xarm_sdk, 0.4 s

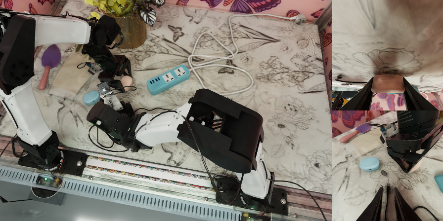R 192 159 40, 65 49 -58, 60 -80 1, 26. L 302 150 19, -8 -41 -91, 98 -19 0, 58. Camera -102 -69 700, 43 7 -90, 17 -98 0
right.set_servo_cartesian([192.4, 159.4, 39.9, 179.3, -54.7, 37.6])
right.set_gripper_position(237)
left.set_servo_cartesian([302.3, 150.2, 18.8, -179.7, 24.6, 79.4])
left.set_gripper_position(518)

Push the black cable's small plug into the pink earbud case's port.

left.set_servo_cartesian([297.8, 153.2, 37.5, -180.2, 24.1, 71.9])
left.set_gripper_position(157)
